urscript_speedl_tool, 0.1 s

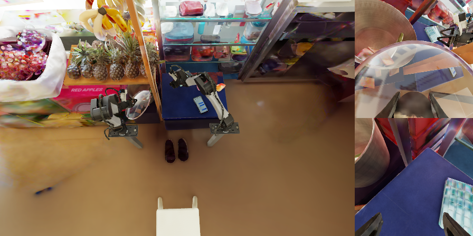R -34 1322 805, -51 75 42, 68 5 73, 77. L -335 1215 572, 55 57 61, 79 -59 -16, 40. Camera 1498, 0 94 33, 100 0 0

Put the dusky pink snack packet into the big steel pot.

speedl(in_tool([-0.089, 0.112, -0.019, -0.12, -0.42, 0.28]), a=5) # right
rq_move(43) # right
speedl(in_tool([0.000, 0.000, 0.000, 0.00, 0.00, 0.00]), a=5) # left
rq_move(255) # left
